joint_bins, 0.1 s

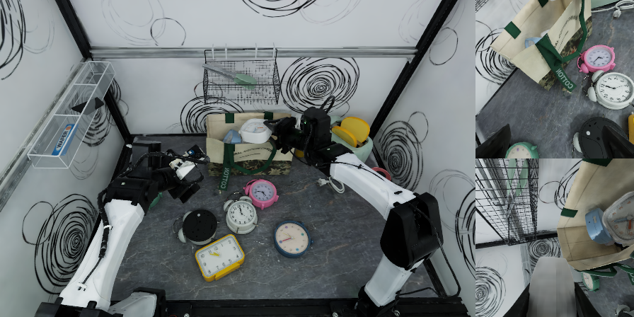R joints 22 102 86 -1 -20 85, 482 -36 306, 70 66 -28, -21 -18 -96, 38. L joints -7 68 67 -41 21 42, 327 205 277, 65 -44 -62, -72 -61 -33, 93. Camera -126 74 886, 64 -1 -77, -1 -100 0

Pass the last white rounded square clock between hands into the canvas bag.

129 128 128 127 129 127 67 121 115 109 147 113 99 255
